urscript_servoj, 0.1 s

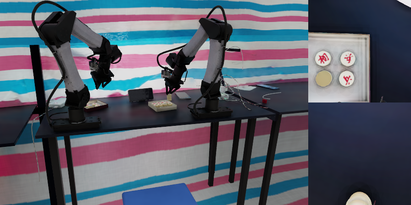R joints 22 83 38 -16 0 0, 297 -189 49, 45 19 -87, 38 -92 0, 24. L joints -40 72 46 -46 -28 -65, 244 206 117, 52 18 -83, 47 -87 11, 31. Camera -940 205 377, 93 -23 -29, -24 -97 0
servoj([0.3754, 1.4495, 0.6582, -0.2794, -0.0032, -0.0047]) # right
rq_move(188) # right
servoj([-0.7036, 1.2532, 0.7955, -0.7961, -0.4832, -1.1429]) # left
rq_move(168) # left

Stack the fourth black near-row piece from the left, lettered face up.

rq_move(153) # right
rq_move(170) # left
